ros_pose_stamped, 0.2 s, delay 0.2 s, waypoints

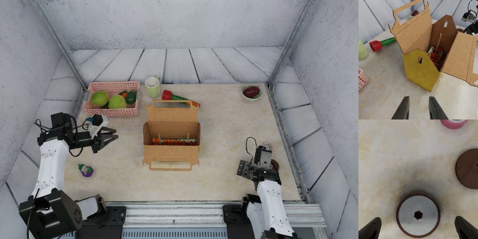R 180 -353 41, 43 -16 -89, -34 -94 0, 91. L 259 232 247, 41 -80 -43, -88 -47 3, 25. Camera -140 -36 950, 55 1 -83, 0 -100 -2
right_pose: {position: {x: 0.1796, y: -0.3535, z: 0.0411}, orientation: {x: 0.957, y: -0.165, z: 0.232, w: 0.042}}
right_gripper: {position: 0.0907}
left_pose: {position: {x: 0.2591, y: 0.2322, z: 0.2472}, orientation: {x: 0.728, y: -0.427, z: 0.453, w: 0.287}}
left_gripper: {position: 0.0255}

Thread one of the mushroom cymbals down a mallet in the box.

right_pose: {position: {x: 0.1803, y: -0.3525, z: 0.0178}, orientation: {x: 0.957, y: -0.167, z: 0.235, w: 0.041}}
right_gripper: {position: 0.0924}
left_pose: {position: {x: 0.2593, y: 0.2324, z: 0.2469}, orientation: {x: 0.731, y: -0.427, z: 0.449, w: 0.287}}
left_gripper: {position: 0.0256}
